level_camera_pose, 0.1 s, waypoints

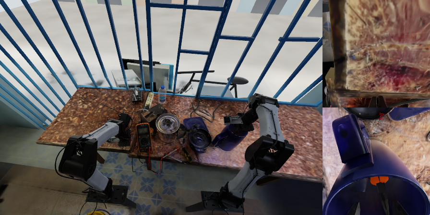R 466 660 405, -7 100 6, 11 -5 99, 40. L -201 807 378, 9 99 8, -4 -8 100, 4. Camera 858, 2 76 65, 100 -2 0
R616665351493600506511495599040 L450702344509599508496492600004

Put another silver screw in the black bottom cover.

R617655350498598519510481598039 L450699344510599511495490599000
